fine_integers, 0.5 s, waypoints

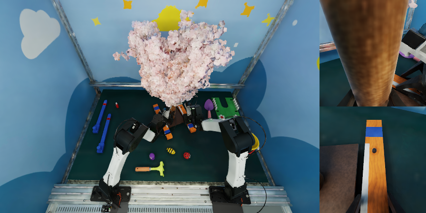R 490 -132 28, 72 24 -65, 32 -95 1, 36. L 476 -23 106, 83 -56 -4, -56 -83 2, 34. Camera -126 62 870, 64 0 -77, 1 -100 1
48955,-13221,2833,-27071,-4539,-12520,3594,47615,-2346,10616,19210,-5638,18366,3360

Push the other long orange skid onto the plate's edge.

48925,-12899,2821,-26893,-4601,-12632,0,47339,-2409,14556,17797,-5608,19533,0
